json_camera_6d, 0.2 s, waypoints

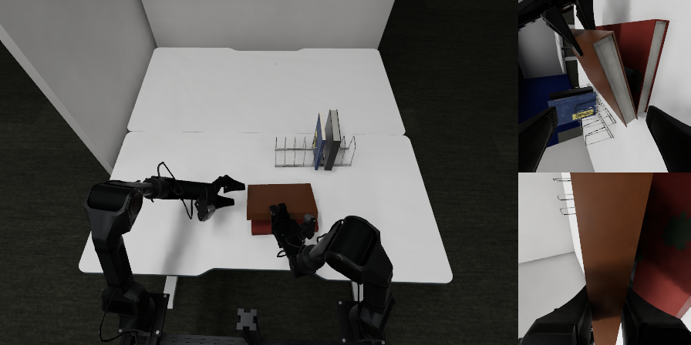R 49 128 952, -30 -50 81, 3 84 53, 27. L -76 73 964, 91 11 39, -39 53 75, 98. Camera 964, -2 -55 -84
{"right": {"position": [0.049, 0.128, 0.952], "rotation": [0.954, -0.182, 0.236, 0.029, 0.845, 0.534], "gripper": 0.027}, "left": {"position": [-0.076, 0.073, 0.964], "rotation": [0.122, 0.840, -0.530, -0.389, 0.531, 0.753], "gripper": 0.098}}

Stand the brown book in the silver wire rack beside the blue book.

{"right": {"position": [0.051, 0.121, 0.930], "rotation": [0.952, -0.202, 0.230, 0.048, 0.840, 0.541], "gripper": 0.000}, "left": {"position": [-0.076, 0.077, 0.966], "rotation": [0.131, 0.830, -0.542, -0.389, 0.546, 0.742], "gripper": 0.098}}
